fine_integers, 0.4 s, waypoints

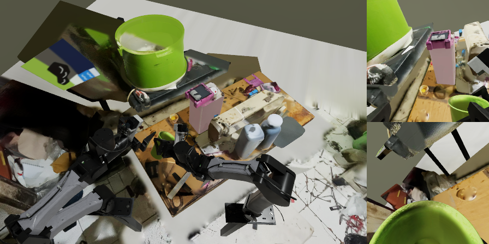R 243 77 199, 70 65 -29, 38 -69 -62, 75. L 239 141 311, 79 -58 -19, -61 -76 -22, 92. Camera -190 -31 993, 55 3 -83, 5 -100 0
24292,7734,19920,-20342,-470,-11319,7532,23925,14072,31140,20392,-9316,18108,9159

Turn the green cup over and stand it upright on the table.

23406,8730,13023,-21707,-4788,-16367,3396,23899,14092,31002,20451,-9333,18041,9184
